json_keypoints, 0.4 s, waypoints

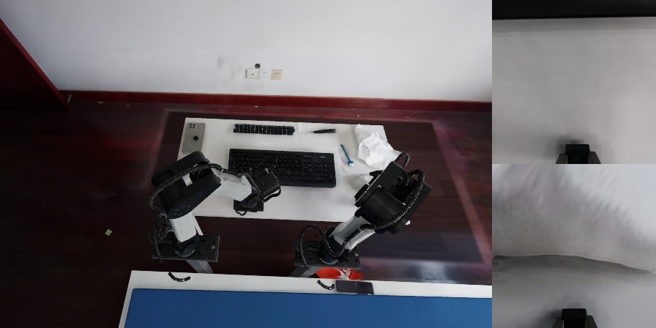R 191 -403 16, 17 -16 -97, -68 -73 0, 13. L 172 31 16, 24 0 -97, -1 -100 0, 13. Camera -198 30 952, 50 2 -87, 5 -100 1
{"right": {"points": [170.6, -383.4, 132.9, 202.8, -390.6, 16.3, 180.0, -415.0, 16.3]}, "left": {"points": [142.9, 31.0, 132.6, 171.9, 14.4, 16.1, 172.4, 47.9, 16.2]}}

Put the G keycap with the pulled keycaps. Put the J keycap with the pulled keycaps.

{"right": {"points": [183.3, -374.8, 197.1, 215.0, -382.2, 80.7, 197.2, -404.0, 80.6]}, "left": {"points": [156.1, 31.9, 195.3, 185.1, 17.7, 78.9, 185.5, 46.0, 79.0]}}
